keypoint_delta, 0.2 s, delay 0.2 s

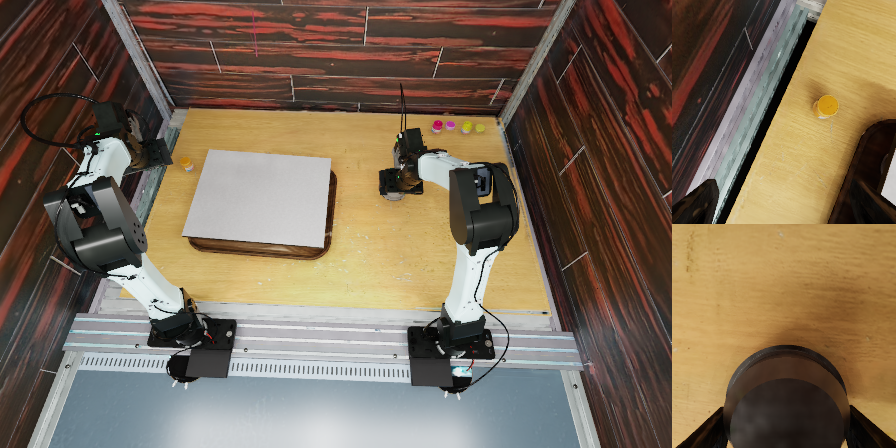R 182 848 618, -14 92 37, 99 11 10, 76. L -486 733 616, -19 82 54, 93 -1 36, 87. Camera 886, 1 86 50, 100 -1 0

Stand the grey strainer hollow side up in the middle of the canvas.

R478399447442370571372457557 L568459430569376555557442615
